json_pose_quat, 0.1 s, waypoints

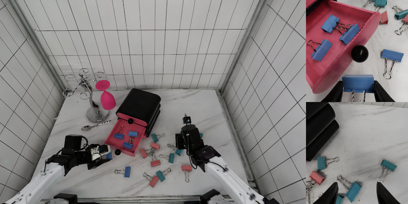R 301 -217 146, 75 6 -66, 9 -100 1, 61. L 226 171 93, 35 -67 -65, -94 -28 -21, 50. Camera -115 -57 901, 65 -1 -76, -1 -100 0
{"right": {"position": [0.301, -0.217, 0.146], "rotation": [0.013, -0.910, -0.044, -0.411], "gripper": 0.061}, "left": {"position": [0.226, 0.171, 0.093], "rotation": [0.165, 0.703, -0.575, 0.384], "gripper": 0.050}}

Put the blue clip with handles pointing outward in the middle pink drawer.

{"right": {"position": [0.301, -0.218, 0.146], "rotation": [0.014, -0.911, -0.042, -0.410], "gripper": 0.059}, "left": {"position": [0.205, 0.153, 0.176], "rotation": [0.144, 0.799, -0.458, 0.362], "gripper": 0.008}}
